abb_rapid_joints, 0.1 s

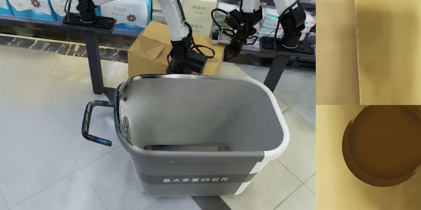R joints 50 141 28 35 -12 -21, 120 -202 221, -4 28 -96, 95 -29 -13, 0. L joints -106 152 87 -28 -17 -91, -64 2 229, 30 -4 -95, -27 -96 -5, 0. Camera -1044 0 1203, 64 6 -76, 14 -99 4
T_ROB_R: MoveAbsJ [49.6,141.0,27.5,34.7,-12.4,-21.4], vmax, fine, tool0;
T_ROB_R: g_MoveTo 0.0;
T_ROB_L: MoveAbsJ [-106.3,152.0,87.1,-27.8,-17.3,-90.8], vmax, fine, tool0;
T_ROB_L: g_MoveTo 0.0;

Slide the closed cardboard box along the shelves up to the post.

T_ROB_R: MoveAbsJ [47.2,138.8,30.6,34.6,-15.1,-26.0], vmax, fine, tool0;
T_ROB_L: MoveAbsJ [-102.6,152.4,87.8,-29.1,-21.7,-90.9], vmax, fine, tool0;
